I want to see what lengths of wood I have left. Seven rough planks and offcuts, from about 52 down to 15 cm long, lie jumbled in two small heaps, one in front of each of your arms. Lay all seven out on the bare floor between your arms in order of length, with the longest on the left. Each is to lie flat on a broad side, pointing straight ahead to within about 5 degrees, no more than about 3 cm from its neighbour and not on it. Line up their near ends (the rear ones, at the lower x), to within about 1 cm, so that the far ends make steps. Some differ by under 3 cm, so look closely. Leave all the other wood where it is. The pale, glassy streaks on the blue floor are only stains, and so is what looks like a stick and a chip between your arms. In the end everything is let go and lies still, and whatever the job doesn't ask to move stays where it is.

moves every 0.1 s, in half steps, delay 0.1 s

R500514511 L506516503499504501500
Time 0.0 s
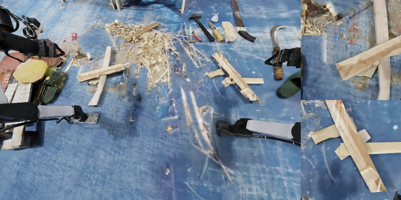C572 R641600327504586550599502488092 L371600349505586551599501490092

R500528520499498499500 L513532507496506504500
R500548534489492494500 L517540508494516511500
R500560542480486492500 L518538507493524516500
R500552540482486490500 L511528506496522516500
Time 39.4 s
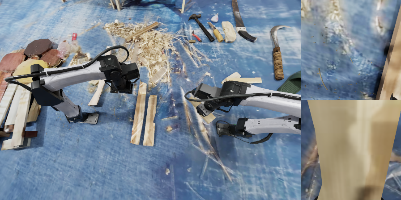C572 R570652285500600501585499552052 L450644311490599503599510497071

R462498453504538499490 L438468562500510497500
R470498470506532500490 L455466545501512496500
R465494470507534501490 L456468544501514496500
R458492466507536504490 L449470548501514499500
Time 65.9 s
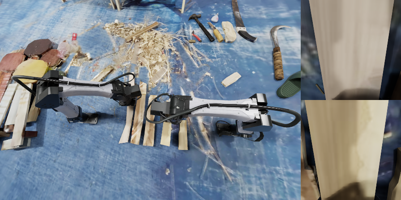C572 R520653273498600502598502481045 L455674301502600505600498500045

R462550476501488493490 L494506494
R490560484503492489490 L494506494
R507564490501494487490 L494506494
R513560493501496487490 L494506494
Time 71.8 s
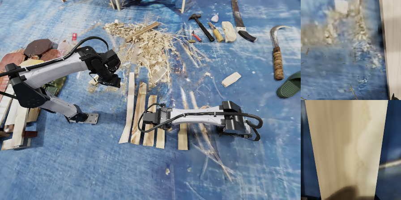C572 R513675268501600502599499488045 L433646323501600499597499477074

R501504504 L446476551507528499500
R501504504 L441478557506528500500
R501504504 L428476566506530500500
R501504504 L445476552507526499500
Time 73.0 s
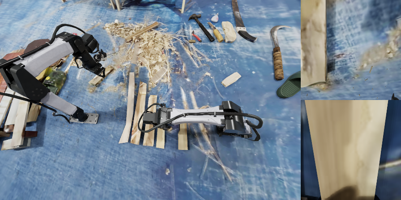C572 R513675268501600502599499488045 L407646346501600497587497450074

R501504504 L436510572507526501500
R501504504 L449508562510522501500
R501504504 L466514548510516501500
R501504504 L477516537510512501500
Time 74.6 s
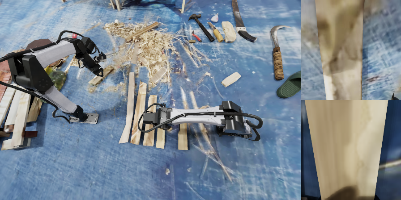C572 R513675268501600502599499488045 L397660358502600498579497439074

R501504504 L482498513
R501504504 L483496514
R503504506 L482496513
R501504504 L484496513
R501504504 L492496511
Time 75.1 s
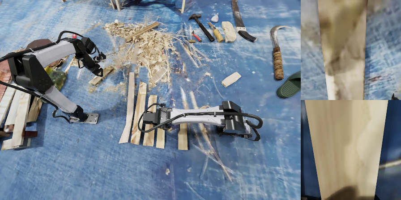C572 R513675268501600502599499488045 L396660358502600498579497439074

R501504504 L496494510
R503504506 L500494508
R501504504 L500492508
R501504504 L501492507
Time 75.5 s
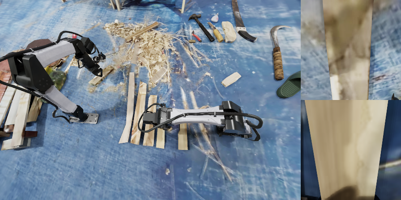C572 R513675268501600502599499488045 L395661359500600498578499438074

R501504504 L501494507
R501504504 L503498503
R503504506 L501498501
R503504506
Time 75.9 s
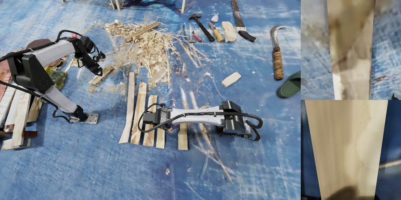C572 R513675268501600502599499488045 L395660360501600499578499438074

R501504504
R501496507 L499514493497498500500
R503488508 L497526489494498500500
R503486511 L496546482493498501500
R501484516 L493566473490498501500
R500486514 L494568475490498501500
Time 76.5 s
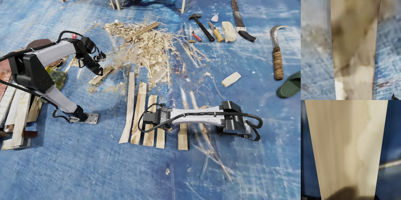C572 R513675268501600502599499488045 L395662361501600501578500438074

R499488516 L496560482492498500500
R499492516 L499542490496498499500
R500498514 L497530492499498499500
R500500514 L499522487
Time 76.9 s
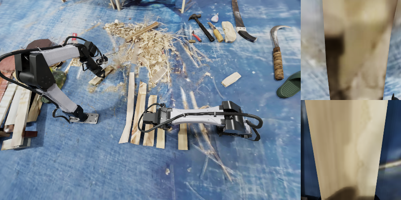C572 R513675268501600502599499489045 L395670362501600502579500438074

R503504514 L497518480494500500500
R503504514 L497518477493500501500
R503504514 L497518477493500501500
R503504514 L496516479493500501500
R503504514 L497516480493500501500
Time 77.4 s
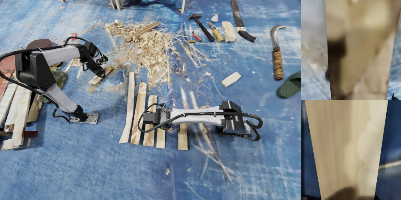C572 R513675268501600502599499489045 L395670363501600503579501438074

R503504514 L499512484
R503504514 L499508490
R503504514 L500506494497500500460
R503504514 L500504497499500499460
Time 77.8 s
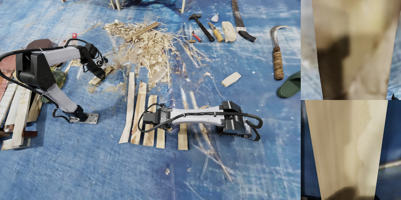C572 R513675268501600502599499489045 L394672360501600500579500438064

R503504514 L501502499500500500460
R503504514 L501502499500500500460
R503504514 L501502499500500500460
R503504514 L501490504501500499490
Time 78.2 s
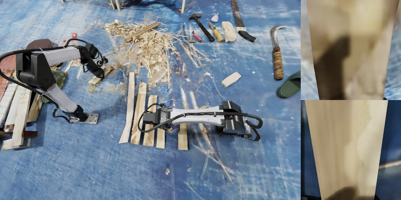C572 R513675268501600502599499489045 L394672360501600500579500438053

R503504514 L503480508504500499490
R503504514 L506458514507500499490
R503504514 L506436520508500497490
R503504514 L506420525511500497490
R503504514 L508412534516500496490
R503504514 L508414531518500496490
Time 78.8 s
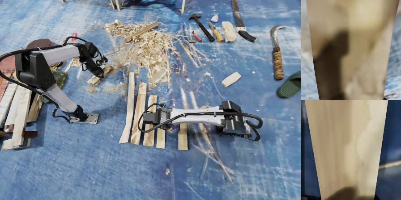C572 R513675268501600502599499489045 L394669359500600497579498438053

R503504514 L507418530518500496490
R503504514 L507426527518500496490
R503504514 L506434520516500496490
R503504514 L504438513511500497490
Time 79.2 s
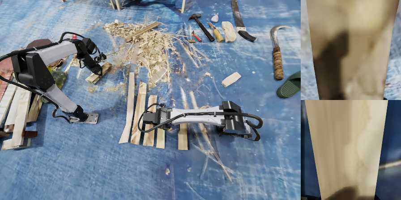C572 R513675268501600502599499489045 L395663361500600498579499438053

R503504514 L503438511511500497490
R503504514 L504438513511500497490
R503504514 L503438511511500497490
R503504514 L504440513511500497490
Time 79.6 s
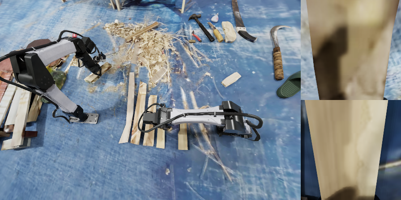C572 R513675268501600502599499489045 L394661359500600495579497438053

R503504514 L504446516514500497490
R503504514 L504450518516500496490
R503504514 L504454518516500496490
R503504514 L504454518516500496490
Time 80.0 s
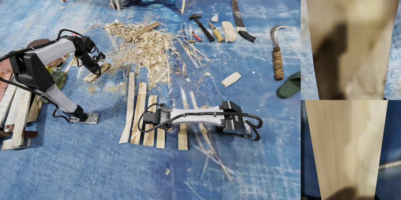C572 R513675268501600502599499489045 L394659358499600494579497438053

R503504514 L504454518516500496490
R503504514 L504454518516500496490
R503504514 L504460516513500496490
R503504514 L503476508507500499490
R503504514 L501494501
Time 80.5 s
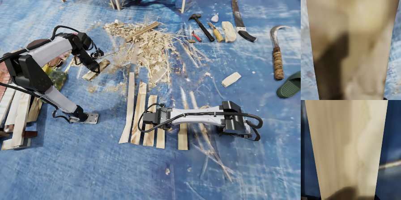C572 R513675268501600502599499489045 L395654361501600500579500438053

R503504514
R503504514
R503504514
R503504514
R503504514500502500514 L516500487
R503502514500502500511 L531498475
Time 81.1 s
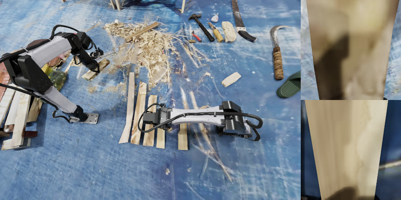C572 R513675268501600502599499489045 L395653361501600501579500438053

R503502514500502500509 L549496459499496499490
R511504514 L564496442500494497490
R511502514 L564500434497492497490
R508496514 L564504431494488497490
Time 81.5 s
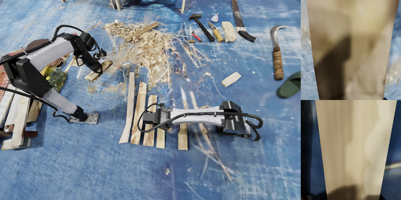C572 R512675268499600502599501490056 L401651357502600502578500437053

R503488514501504499500 L564506431493484496490
R497480514501504501500 L565508429493482496490
R494480511 L545508443493484496490
R487466507500502506500 L545508443493484496490
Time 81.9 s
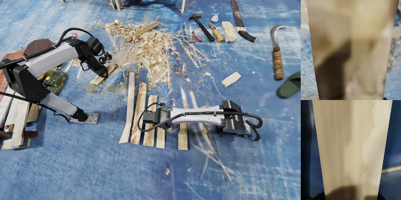C572 R512675270500600503599500489055 L414650347504600503579499439053

R482450504499502507500 L549508439493484496490
R475436503497502511500 L562506429493484493490
R469438503497502514500 L547508445494484494490
R473428501497502514500 L547508448494482494490
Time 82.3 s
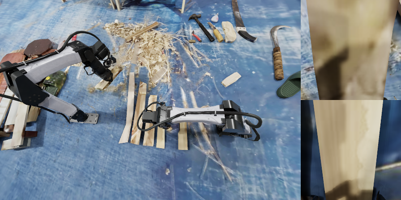C572 R512673270502600504599499489055 L423649339507600502582496443053

R477414500497502511500 L552510445493482496490
R476402501497502511500 L562510435494482494490
R473416501497502514500 L548510449494484494490
R496422507497504511528 L547508450494482494490
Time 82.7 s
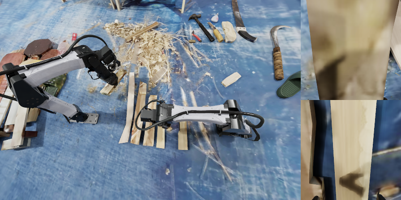C572 R511664271501600504599499489055 L432649331509600501584493447053

R523420514496506504528 L551508446493482496490
R537400520497506503513 L562506438494484494490
R518398516497506511500 L549506453494484494490
R520396523499508521500 L551506458494484494490
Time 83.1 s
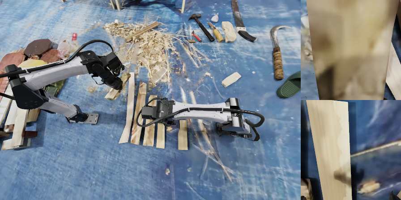C572 R518661273511599503599490487083 L440649322512599500587490451053

R534400528499510524500 L561506456497482494490
R558408538500514520500 L575504448496484493490
R542424528499512518500 L559508460496484496490
R545436525499512516500 L555512462494482497490
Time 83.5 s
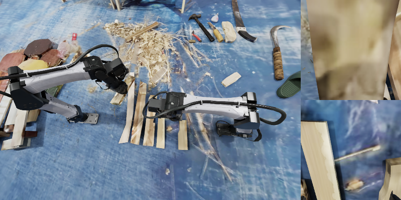C572 R524655278509600503598492483083 L448648315516599501588486454053

R552446527500514514500 L561512456494482497490
R566446535499516513500 L574512446496484496490
R545442528500514517500 L557514460496486499490
R545442528500514517500 L555514462496484499490
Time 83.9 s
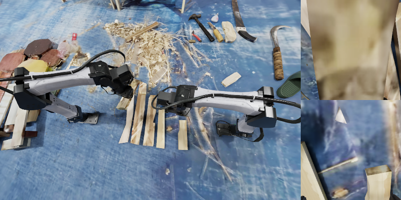C572 R535653283510600502597491475083 L458647307519598500590483459053

R551448528500514517500 L562514458496484499490
R565450534500516514500 L574514446496484496490
R545450525501512516500 L557516460497486497490
R544450524501512516500 L555516462496484499490
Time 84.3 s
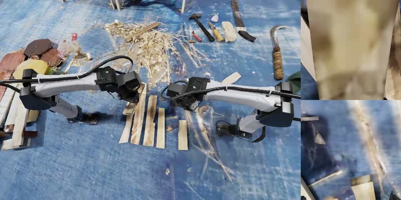C572 R546651290509600501594492466083 L468647298522597498591479464053

R551456528501514516500 L561514459497484497490
R564456538501516516500 L572516448497484497490
R544456527501512516500 L554518460499486499490
R542456525503510514500 L555520462499486499490
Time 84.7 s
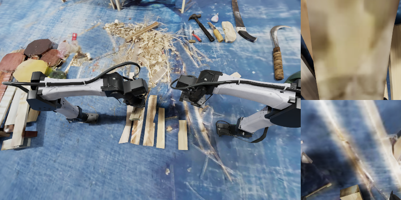C572 R556650295509600501591492459083 L476647292525597497592475469053

R551460525503512514500 L561518462500484497490
R564462535503516514500 L574518452499484496490
R547460527504512516500 L555520462500486497490
R544462527506510514500 L555522462500486497490
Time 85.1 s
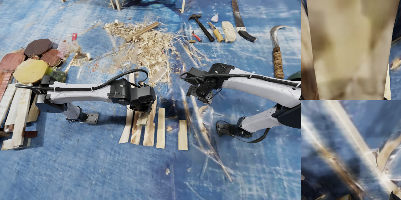C572 R567649301509600500587492451083 L487647283529596497592471474053

R550464530506512514500 L562520460499484496490
R562464537504514513500 L572520450499486493490
R544464527506510514500 L554524460499488496490
R545466525507510513500 L554526460499486496490
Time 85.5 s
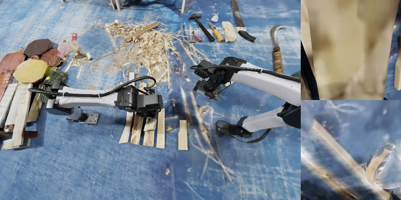C572 R577648307508600499583492444083 L496647276533594496592467479053

R551468528506510511500 L564524459499486496490
R562468537507514513500 L574524449499484493490
R544468527507510513500 L552528459500488497490
R545468525508508511500 L548530460499488499490
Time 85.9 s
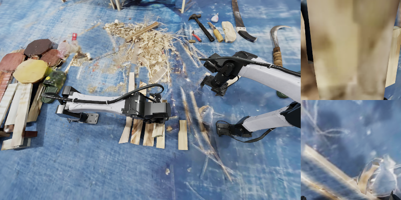C572 R587648313508600497578492438083 L506647268538592496591461484053

R551468531508510511500 L557528460500490497490
R564468538508514511500 L568530455500490494490
R542468528510508510500 L547536462501492499490
R540470528510508510500 L538548467501494501490
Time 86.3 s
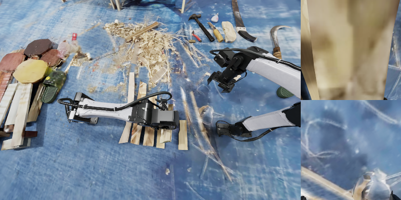C572 R598648318507600496572492431083 L516647261543590495589457488053

R547470535510510510500 L538554470501494501490
R562470545511514508500 L547558467501494499490
R541470538511510508500 L533556473503494503490
R538472544511508508500 L513566482503494508490
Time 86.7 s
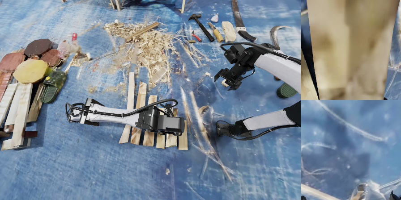C572 R608648322507600495567492426083 L522651256545589495588454490053

R544472552514510508500 L503572492503494511490
R557472559514514508500 L501580496504494513490
R538470547513510507500 L500576497506494511490
R540468548513510507500 L503576497506496511490
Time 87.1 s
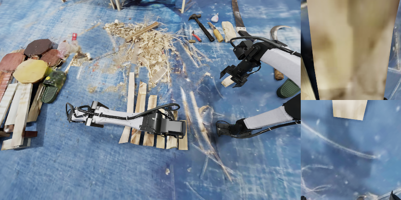C572 R618649327506600495561492421083 L523656254542591495590458491053

R548470554513510507500 L503568497506496508490
R562470559514514506500 L503572497506496508490
R541472547514510506500 L501564496506498508490
R541472547514508506500 L499566496504498510490
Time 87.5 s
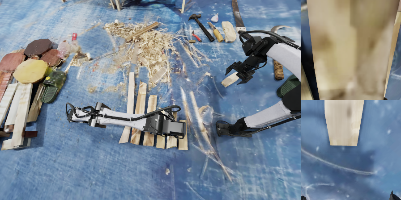C572 R627650332506600495556492417083 L523661254540591496591459492053

R548472554514508506500 L499566496504498510490
R561474561514510506500 L500562494504498507490
R561488558513508504500 L503554494504498504490
R555494555513506504500 L501550496504498504490
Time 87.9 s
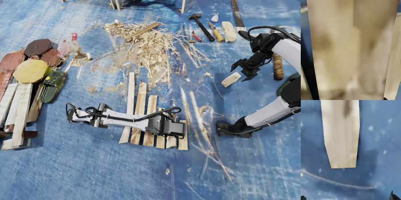C572 R637651338505600495551493414083 L523666255538593496592462492053

R541492547513504504500 L493554496504498510490
R524498538514502503500 L492556497504498510490
R511502531516500504500 L493554496504498510490
R503504523513500504500 L493546496506498508490
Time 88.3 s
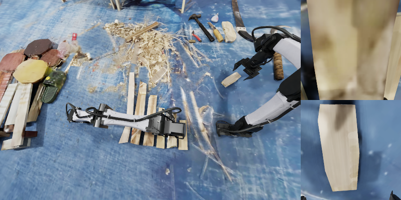C572 R645656344505600496548494412083 L524667254539592496592461492053

R499506507507500504500 L494544497504498507490
R494506506506500506500 L496540496506498506490
R494502506506500506500 L497532497504500504490
R493500507506502506500 L499524499
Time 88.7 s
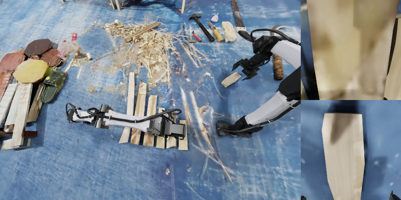C572 R646660345505600498549496413083 L524669254537593497593463492053

R494500506506502506500 L499514501
R494496508507502504500 L499512501
R494496508507502504500 L497512503
R494498508507502504500 L494512503
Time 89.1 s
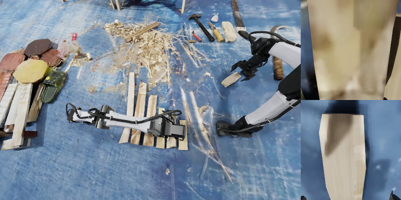C572 R646663345505600498549496413083 L524671254537593498592463492053

R494494506506502506500 L494512503
R494488506506502506500 L494512503
R494484508507502504500 L494512503
R494482508507502504500 L494512503
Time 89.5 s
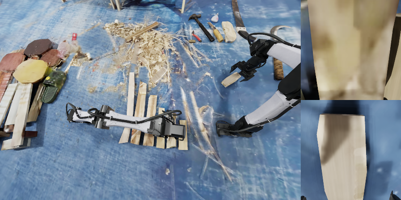C572 R646665345505600498549495413083 L524671254537593498592463492053

R494482508507502504500 L494512503
R494482508507502504500 L494512503
R494482508507502504500 L494512503
R494482508507502504500 L494512503
R496482507507502504500 L494512503
R499482507506502503500 L494512503
R499482507506502500500 L494510503
R499482507 L494512503
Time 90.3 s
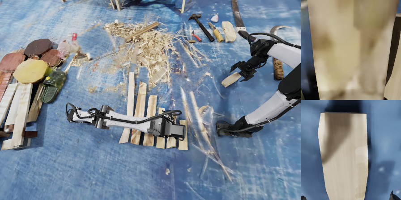C572 R646665345503600498549497413083 L524671254537593498592463492053

R500484506 L494512503
R500490506 L494512503
R499494504 L494512503
L494512503
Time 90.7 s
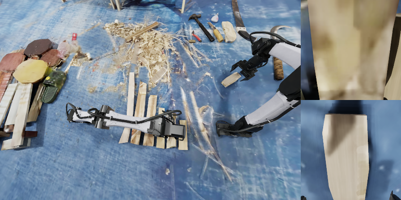C572 R646663346504600500548499412083 L524671254537593498592463492053

L494510503
L494512503
L494512503
R497514494497500503500 L494506503501500504514
R496528487494500503500 L494502503501500504514
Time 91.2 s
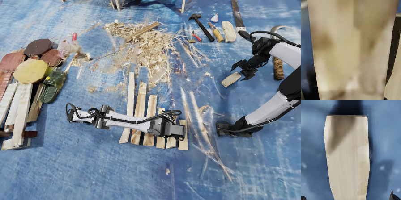C572 R646663346504600501548499412083 L524671254537593498592463492054

R494548483492500503500 L496500501500500503512
R493570479490498501500 L503488497
R494576477489498503500 L504474499
R494578480489500503500 L504462499497500494500
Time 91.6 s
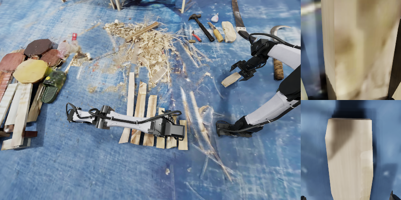C572 R646666347504600503548501412083 L523673254535594499593465492066

R496568487492500503500 L508442497497500489500
R496564487492500503500 L511422497496500484500
R496554482489500503500 L510394499496500479500
R494548477486500503500 L511364500493500473500
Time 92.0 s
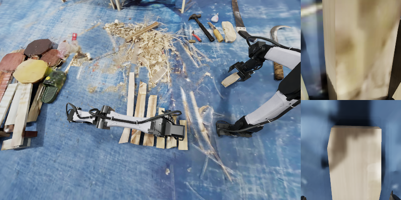C572 R646669349505600506548503412083 L523673254535594499593465492066

R494546475486498503500 L511360500493500473500
R494546475486498503500 L490364513494500480500
R494546475486500503500 L463384528497500492500
R494546475486500503500 L446398537497500497500
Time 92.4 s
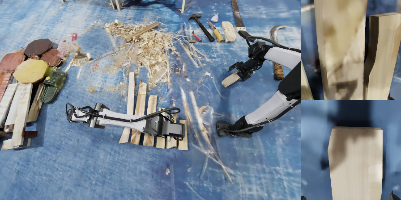C572 R646670349504600506548503412083 L522662255540592499591460492066

R496538479489500503500 L438406545497502500525
R497522489493498501500 L434414555497502500525
R499506499 L428422558497504503512
L451432538496504499500
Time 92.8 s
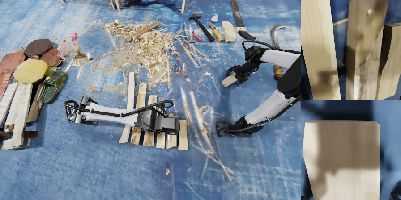C572 R646675346503600500548499412083 L511655261535594501594465493090

L449436534496506499500
R501500501 L439442535496506501500
L428438544494506503500
L451436535493504499500
